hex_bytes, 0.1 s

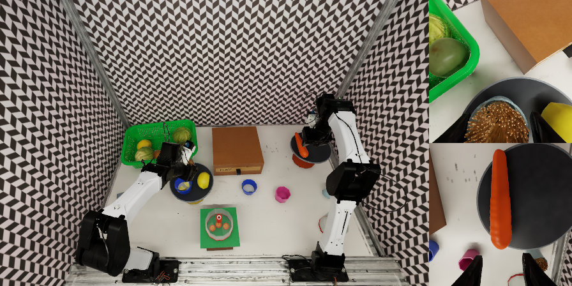R 397 693 556, -1 98 18, 100 1 -1, 44. L -124 738 474, 32 76 57, 87 1 -50, 65. Camera 892, -1 77 63, 100 2 0

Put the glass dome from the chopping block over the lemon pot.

80080080080080080087D80E7F87958008008004DE
